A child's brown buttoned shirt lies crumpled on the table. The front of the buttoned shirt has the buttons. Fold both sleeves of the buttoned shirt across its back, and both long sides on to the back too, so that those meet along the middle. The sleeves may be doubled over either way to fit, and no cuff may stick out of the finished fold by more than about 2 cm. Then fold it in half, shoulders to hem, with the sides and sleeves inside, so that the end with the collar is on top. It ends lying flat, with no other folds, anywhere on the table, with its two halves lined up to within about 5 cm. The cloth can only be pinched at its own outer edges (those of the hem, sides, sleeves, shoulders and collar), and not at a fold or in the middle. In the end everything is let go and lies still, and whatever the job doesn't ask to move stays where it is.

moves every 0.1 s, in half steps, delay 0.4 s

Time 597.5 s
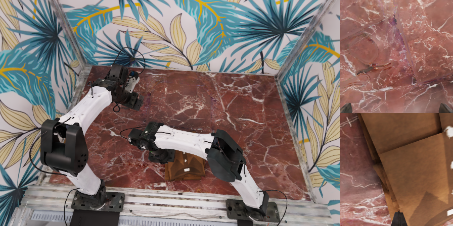C557 R502708325524597505596477486000 L460685386520588543591499460093

R592476501
R571472505
R569472509
R573480507502494500500
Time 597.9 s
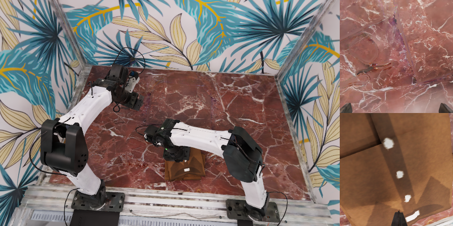C557 R516706325527596503595473485000 L460685386520588543591499460093

R588484500500494496500
R572480503
R560480504502494498500
R552482500502494498500
